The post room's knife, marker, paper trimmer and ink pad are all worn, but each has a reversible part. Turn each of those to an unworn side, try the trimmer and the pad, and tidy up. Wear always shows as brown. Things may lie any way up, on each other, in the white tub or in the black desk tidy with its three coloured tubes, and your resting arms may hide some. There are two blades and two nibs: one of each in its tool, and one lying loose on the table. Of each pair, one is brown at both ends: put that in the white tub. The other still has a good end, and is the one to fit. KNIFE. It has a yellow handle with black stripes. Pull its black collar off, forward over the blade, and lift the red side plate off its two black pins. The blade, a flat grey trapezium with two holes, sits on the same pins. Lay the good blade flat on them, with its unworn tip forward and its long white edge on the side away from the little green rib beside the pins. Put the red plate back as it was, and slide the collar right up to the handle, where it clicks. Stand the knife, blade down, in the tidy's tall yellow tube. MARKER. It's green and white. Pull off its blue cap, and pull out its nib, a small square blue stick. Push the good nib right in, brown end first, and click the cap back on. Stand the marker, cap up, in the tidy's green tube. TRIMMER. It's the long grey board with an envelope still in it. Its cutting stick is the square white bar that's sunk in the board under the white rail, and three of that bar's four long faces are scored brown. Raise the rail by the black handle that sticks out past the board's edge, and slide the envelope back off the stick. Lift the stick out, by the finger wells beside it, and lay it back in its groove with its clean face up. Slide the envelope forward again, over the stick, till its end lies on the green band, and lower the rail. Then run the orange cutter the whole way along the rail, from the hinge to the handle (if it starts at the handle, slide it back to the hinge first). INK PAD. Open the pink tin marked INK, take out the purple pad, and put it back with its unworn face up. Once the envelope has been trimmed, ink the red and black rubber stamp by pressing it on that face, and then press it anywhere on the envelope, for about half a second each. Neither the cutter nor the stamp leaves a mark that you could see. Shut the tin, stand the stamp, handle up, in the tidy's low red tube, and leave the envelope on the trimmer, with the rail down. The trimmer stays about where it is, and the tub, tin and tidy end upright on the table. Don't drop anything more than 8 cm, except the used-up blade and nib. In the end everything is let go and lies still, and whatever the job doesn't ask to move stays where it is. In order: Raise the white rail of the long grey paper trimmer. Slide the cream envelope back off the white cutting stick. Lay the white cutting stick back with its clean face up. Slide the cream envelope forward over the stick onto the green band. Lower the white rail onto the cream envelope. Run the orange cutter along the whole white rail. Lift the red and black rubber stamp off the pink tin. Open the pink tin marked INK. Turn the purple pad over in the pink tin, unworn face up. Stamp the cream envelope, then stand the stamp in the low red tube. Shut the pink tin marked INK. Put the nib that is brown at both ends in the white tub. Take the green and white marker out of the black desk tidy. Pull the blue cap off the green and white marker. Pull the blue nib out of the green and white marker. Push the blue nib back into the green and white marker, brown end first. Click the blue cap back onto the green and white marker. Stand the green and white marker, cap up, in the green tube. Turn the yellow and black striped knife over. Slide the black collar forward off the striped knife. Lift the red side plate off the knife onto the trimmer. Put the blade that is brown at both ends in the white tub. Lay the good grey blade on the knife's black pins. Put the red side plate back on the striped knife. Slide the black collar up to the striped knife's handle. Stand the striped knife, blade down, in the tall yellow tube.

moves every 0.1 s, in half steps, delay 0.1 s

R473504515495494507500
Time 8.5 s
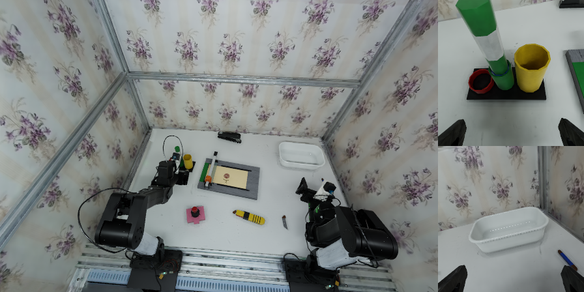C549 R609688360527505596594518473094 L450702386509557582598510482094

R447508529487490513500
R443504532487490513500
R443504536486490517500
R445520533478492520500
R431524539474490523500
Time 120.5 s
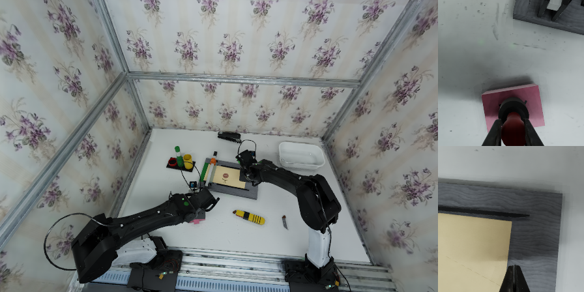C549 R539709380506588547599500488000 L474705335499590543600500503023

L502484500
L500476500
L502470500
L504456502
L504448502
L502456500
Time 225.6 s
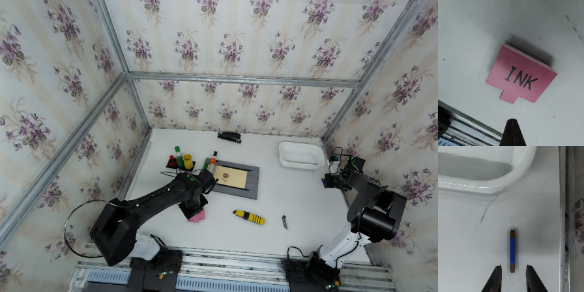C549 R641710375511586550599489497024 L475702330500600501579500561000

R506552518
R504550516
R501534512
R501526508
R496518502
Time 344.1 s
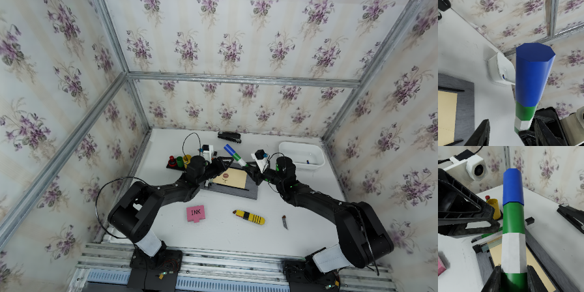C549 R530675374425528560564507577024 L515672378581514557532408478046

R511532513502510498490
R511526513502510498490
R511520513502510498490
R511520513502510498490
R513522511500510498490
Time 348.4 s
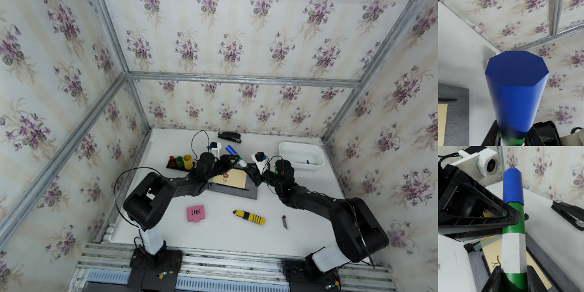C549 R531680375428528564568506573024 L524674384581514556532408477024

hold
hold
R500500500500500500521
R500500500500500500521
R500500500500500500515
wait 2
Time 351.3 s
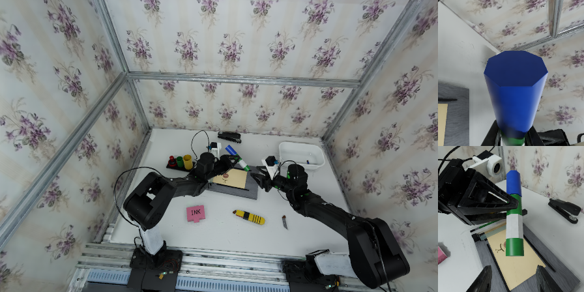C549 R540676367428528564567506574044 L524674384581514556532408477024

hold
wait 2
L470504499509500511500
L441508496520500520500
L419508494529502529500
L407490495537504531500
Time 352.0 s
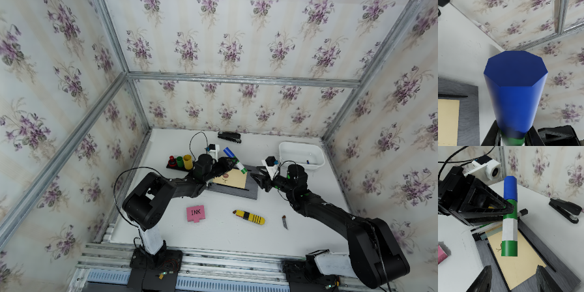C549 R540676367428528563567506574044 L519679383580518557538410476024

L433476494535506525500
L437480488535508527500
L434492486535510531500
L442498485529508527500
L435498490529508529500
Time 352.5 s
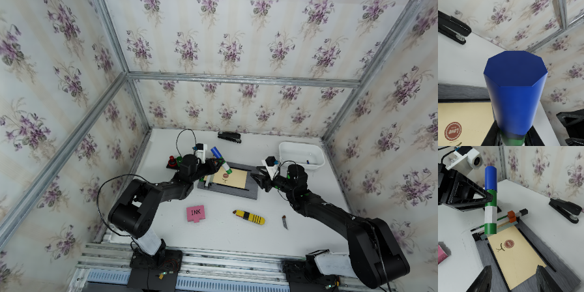C549 R540676367428528563567506574044 L503678383577520561551423461024

L432498486533510531500
L442496485527510526500
L436498486529508529500
L436498484531510531500
L446498483527510528500
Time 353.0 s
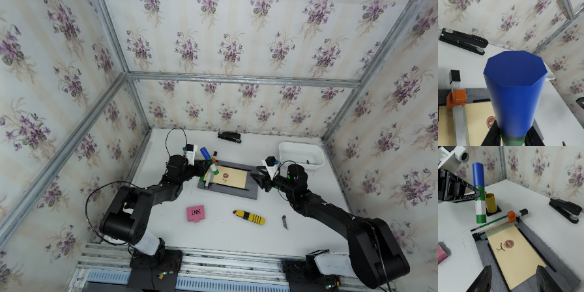C549 R540676367428528563567506574044 L490680383574523564562439450024

L438500486529510529500
L436502482531512531500
L444502483527510528500
L440502482527510530500
L438500482531512531500
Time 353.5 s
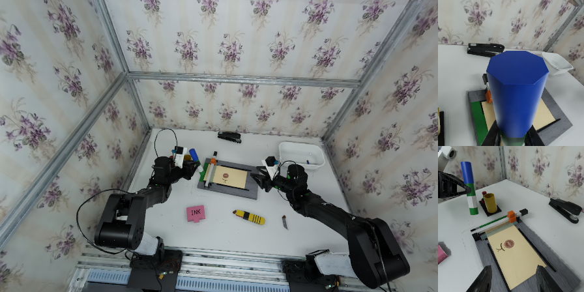C549 R540676367428528563567506574044 L475682383570524567570459442024

L448500481525512526500
L446502483525510526500
L456502480525514526500
L456502480524514524500
L466500481518510520500
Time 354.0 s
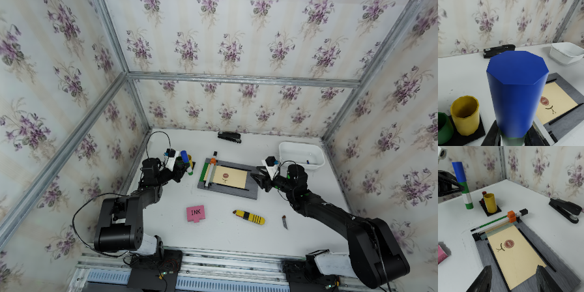C549 R540676367428528563567506574044 L463683382567525570574480436024

L476498482516512517500
L482498482513512515500
L480498484511510511500
L485498485509508509500
L489498485507508509500
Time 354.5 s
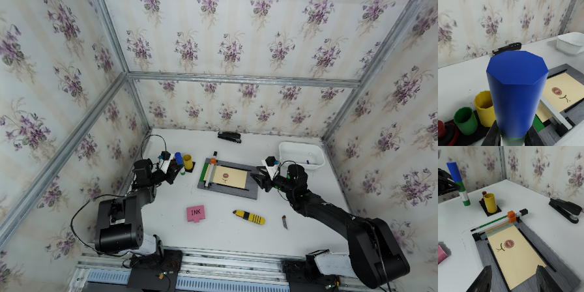C549 R540676367428528563567506574044 L456683382566525571575493434024

L489498485507508507500
L487498487507508507500
L487498487507508507500
L493498489502508504500
L501498490500508502500
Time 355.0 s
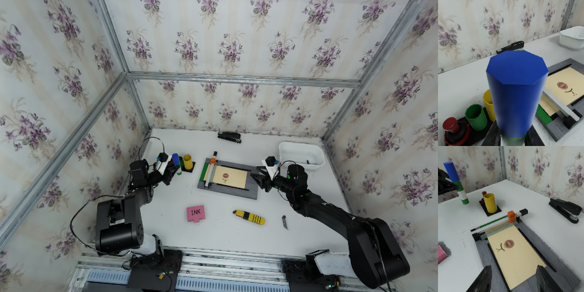C549 R540676367428528563567506574044 L452684381565525572574501433024

L503496490500506500500
L503494492
L503494492
L503494492
L503494494
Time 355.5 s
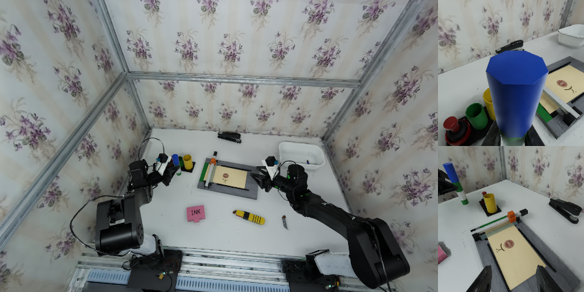C549 R540676367428528563567506574044 L452684380566525571573501432024

L502494496
L502492498
L500492500
L500494502
L498496502
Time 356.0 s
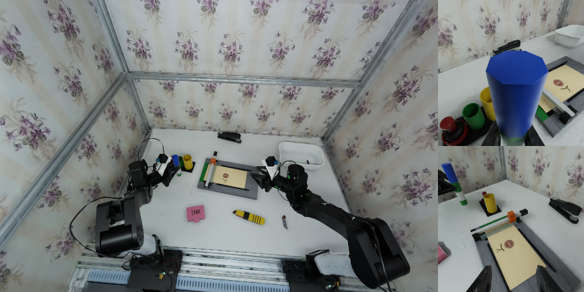C549 R540676367428528563567506574044 L453684379567525570572501431024

L498496504
L498498504
L498498504
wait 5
L498498526496500504500
L497494551493500507500
L495492575487500511500
L497502579481498512500
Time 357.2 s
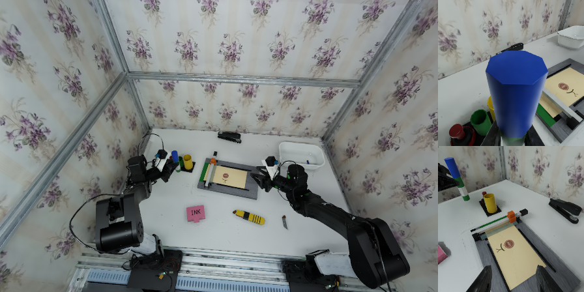C549 R540676367428528563567506574044 L451680385567525570572503431024

L499516576475496514500
L499524572473496515500
L498532544475496510500
L498532538477496510500
L499534532479496508500
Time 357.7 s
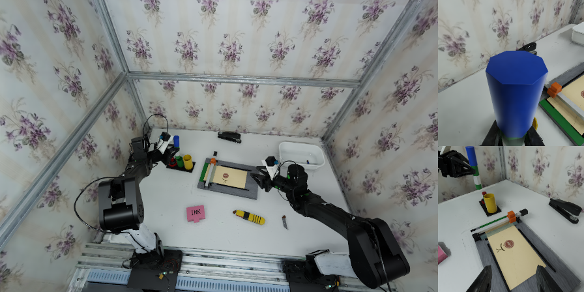C549 R540676367428528563567506574044 L450676401564534568572504430024

L502528538481498510500
L503526530483498508500
L504534516484498505500
L503544506486498505500
L504548502488498503500
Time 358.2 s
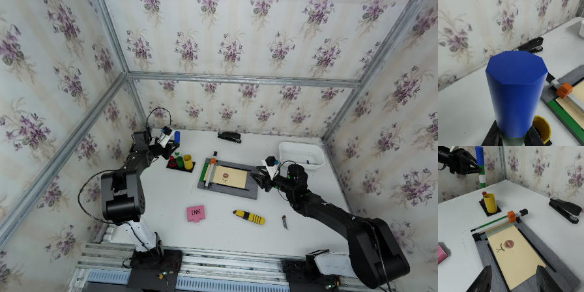C549 R540676367428528563567506574044 L450678408562541567572503431024

L504546504490498503500
L506540503492500503500
L506538503494500503500
L504538504
L504530504
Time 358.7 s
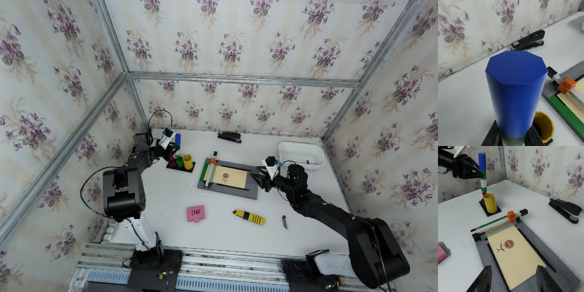C549 R540676367428528563567506574044 L450682409562543565572500431024

L504526502
L506522499
L506522499
L506522499
L506524499
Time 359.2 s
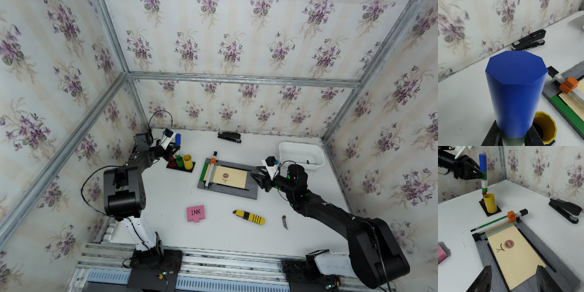C549 R540676367428528563567506574044 L449683409562543566572501431024

L506522497
L504518496
L500512496
L500506498
hold
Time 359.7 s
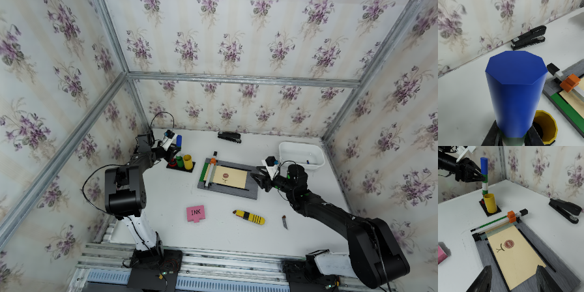C549 R540676367428528563567506574044 L450686409561545565572501431024

L500506500498500500500
L500512500
L500516500496500500500
L500518502494500499500
L502518502
L502516504
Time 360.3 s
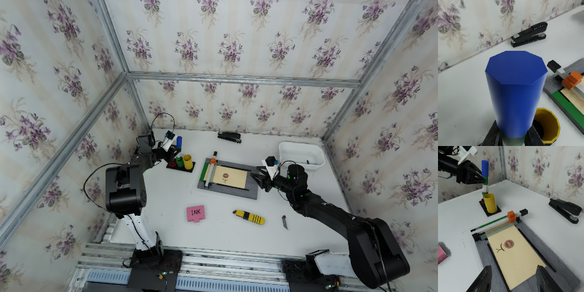C549 R540676367428528563567506574044 L450688409561546564573500431024

L505514506494500499500
L505518508494502499500
L503522508492500499500
L501518510492500499500
L501504508
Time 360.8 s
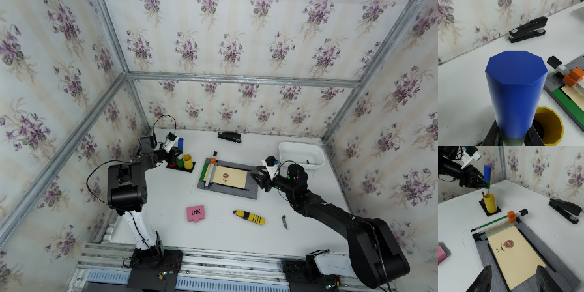C549 R540676367428528563567506574044 L451693410562547562572497431024

L499502508496500500500
L499502506
L499502506
L498502504
L500502504
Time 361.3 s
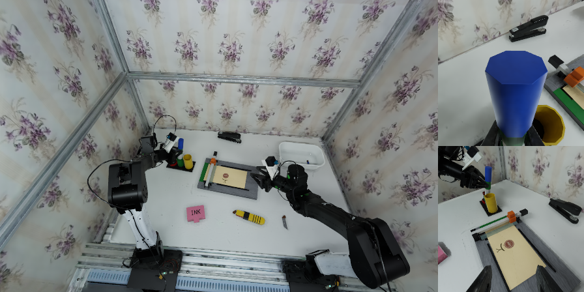C549 R540676367428528563567506574044 L451693410562548562572497430024

hold
L498504496502500496500
L497506494507498493500
L495508490513498493500
L499510486515500491500
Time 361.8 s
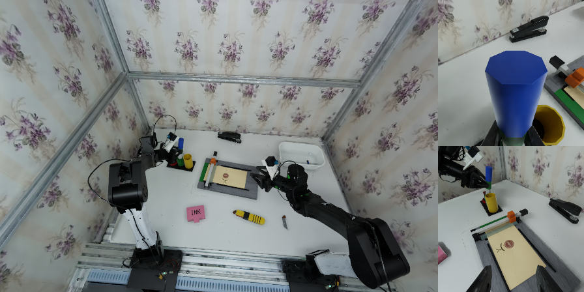C549 R540676367428528563567506574044 L451693411563546563572498430024

L496510484515498489500
L494508482515498487500
L494514482515498485500
L495516484515500485500
L493522485514502483500
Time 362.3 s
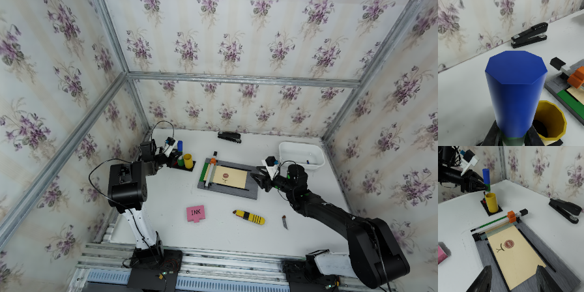C549 R540676367428528563567506574044 L450696409563537568573502431024

L493524485514502483500
L495514486513502485500
L499498490509502489500
L501482492509502493500
L501482492505502493500
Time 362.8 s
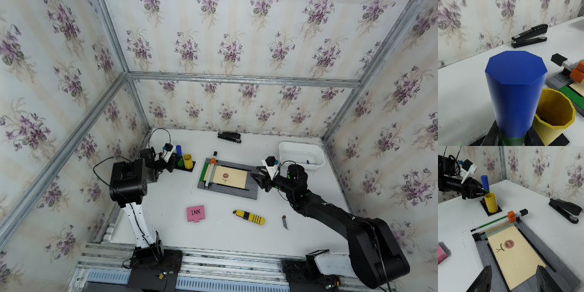C549 R540676367428528563567506574044 L449701408565530570573501432024

L501486492506502495514
L501486492504504496510
L501488492504502496506
L499492494
L498494496
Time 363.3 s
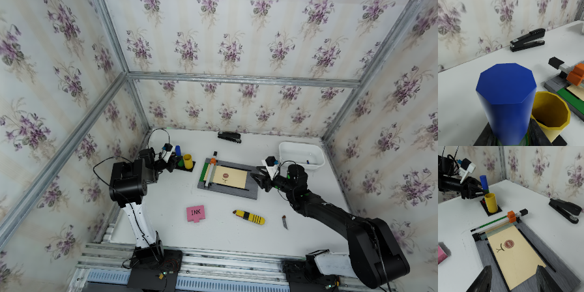C549 R540676367428528563567506574044 L450700408567527570572501431034

L498494500
L498494500
L489490489
L478486478
L469480471
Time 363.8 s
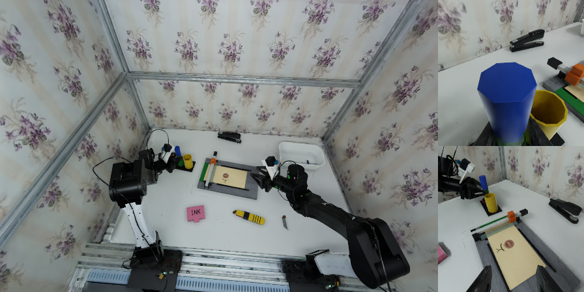C549 R540676367428528563567506574044 L449700407567526570573500431034

L471478469
L483484471
L485482467
L480476464496504502500
L483482469496504502500
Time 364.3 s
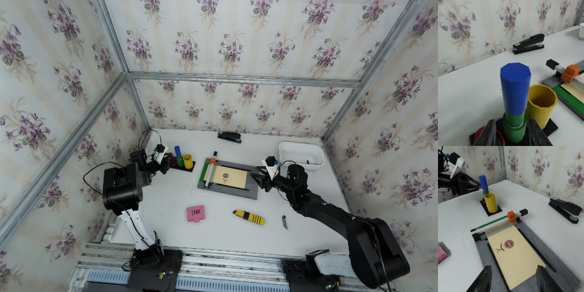C549 R540676367428528563567506574044 L442694402565525571574501432034

L494492480
L505510487494506501500
L509516491494504501500
L507512493494504501500
L506510495
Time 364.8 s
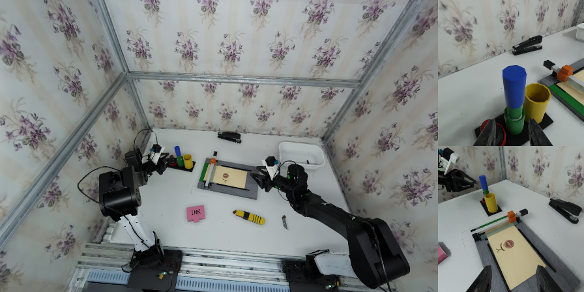C549 R540676367428528563567506574044 L440691399566525571573502432034

L506510497
L504504500
hold
hold
L498498504
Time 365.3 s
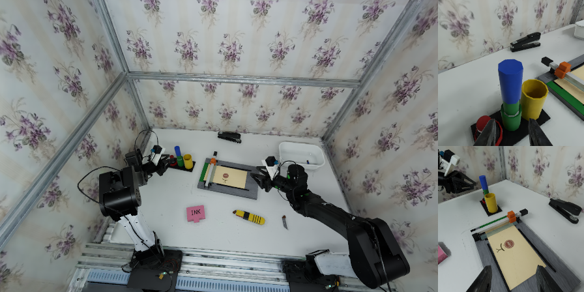C549 R540676367428528563567506574044 L441693398566527570572500431034

L498496504
L498496504
L500498504
hold
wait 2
R523502492496502496500 L525506484499506508516
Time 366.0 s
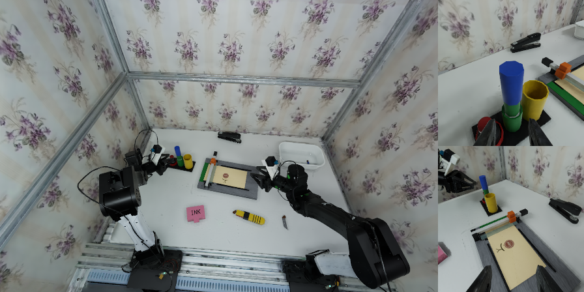C549 R540676367428528563567506574044 L441692399566527570572501431034

R546504482493506495500 L549510467498514516516
R546504480493506495500 L549510465496514516509
R553502467491504495500 L556510454496514520500
R557508460487502493500 L557520446492514525500
R564514458485504491500 L559526442491514527500
